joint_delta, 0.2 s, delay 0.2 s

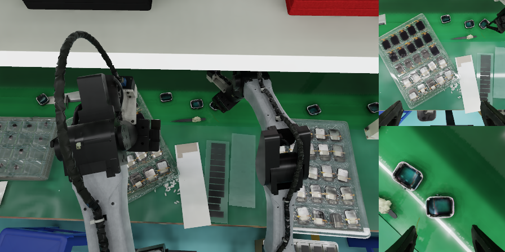R joints 9 136 116 -51 -14 -34, 527 -32 56, 29 29 -91, 71 -70 0, 67. L joints 13 78 99 -83 6 12, 281 200 309, 48 0 -88, -1 -100 0, 93. Camera 41 58 836, 44 3 -90, 3 -100 -2

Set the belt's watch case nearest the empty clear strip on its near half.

R503508504498495500499
